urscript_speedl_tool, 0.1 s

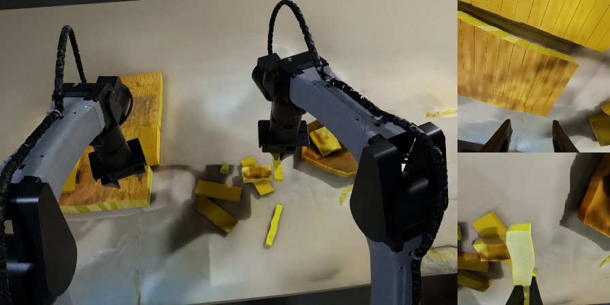R 112 618 382, 1 100 -4, 100 -2 -2, 8. L -218 622 323, 0 100 -5, 92 2 39, 45. Camera 707, 0 84 54, 100 0 0

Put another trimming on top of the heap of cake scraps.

speedl(in_tool([0.028, 0.080, 0.000, 0.01, -0.01, -0.08]), a=5) # right
rq_move(235) # right
speedl(in_tool([-0.048, 0.047, -0.002, 0.01, 0.00, -0.18]), a=5) # left
rq_move(132) # left
